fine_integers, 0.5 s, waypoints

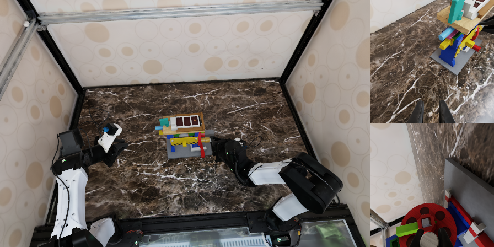R 333 -107 87, 85 35 -39, -44 6 -90, 15. L 278 253 201, 57 -63 -53, -74 -67 0, 19. Camera -113 46 927, 54 -4 -84, -7 -100 0
33289,-10657,8700,-15479,13130,-6133,1526,27846,25255,20141,22350,-9875,12453,1903

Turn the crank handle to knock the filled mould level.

31785,-9179,8740,-16288,12779,-5154,1306,27855,25242,20124,22346,-9871,12449,1891
